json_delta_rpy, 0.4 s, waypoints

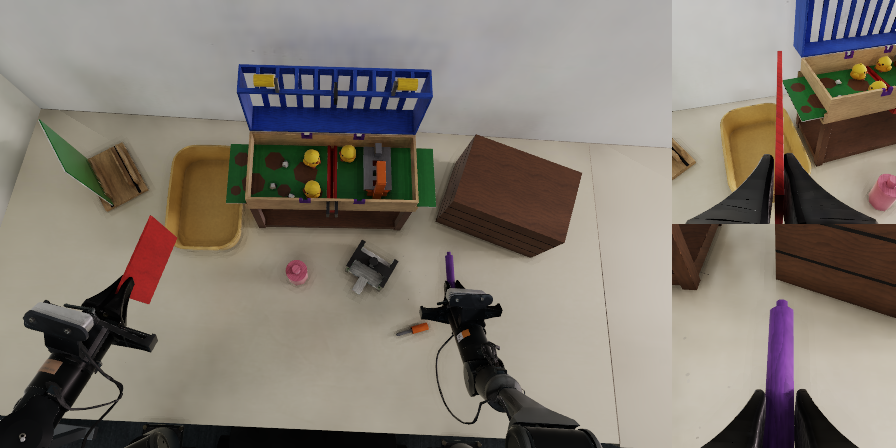R 345 -279 51, 80 8 -60, 9 -100 -2, 16. L 275 290 333, 88 -21 -42, -24 -97 0, 4. Camera 195 -3 1002, 28 -2 -96, 5 -100 3

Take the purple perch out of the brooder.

{"right": {"position": {"x": -0.4, "y": -6.5, "z": -13.2}, "rotation": {"roll": -0.5, "pitch": 0.6, "yaw": -1.0}, "grip": 0.00}, "left": {"position": {"x": 0.0, "y": 0.0, "z": -0.1}, "rotation": {"roll": 0.0, "pitch": 0.0, "yaw": 0.1}, "grip": 0.00}}
